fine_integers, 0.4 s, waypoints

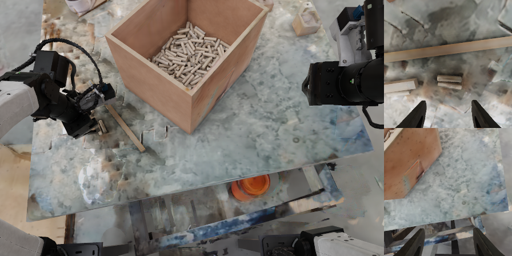R 292 -271 313, 46 1 -89, 0 -100 -2, 60. L 345 237 58, 12 -21 -97, -87 -50 0, 56. Camera 45 -10 741, 37 -4 -93, -4 -100 2
29161,-27116,31345,-30355,136,-7392,5963,34524,23727,5845,25956,-14997,3221,5556

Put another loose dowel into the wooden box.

29153,-27117,31335,-30357,137,-7384,5995,34150,23768,1222,24607,-16837,2983,5596
